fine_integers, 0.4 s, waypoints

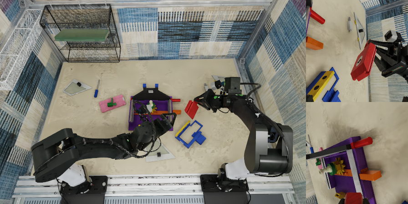R 356 -218 133, 44 63 -64, -25 -60 -76, 16. L 244 -69 164, 69 -66 -30, -2 -43 90, 85. Camera -102 -11 898, 51 1 -86, -1 -100 -2
35640,-21785,13301,-22299,5311,-3889,1597,24395,-6922,16397,19017,4588,7694,8506

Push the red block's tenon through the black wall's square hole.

34960,-16415,18230,-19912,4234,-3249,0,23257,-6140,20526,16268,6440,6615,8531
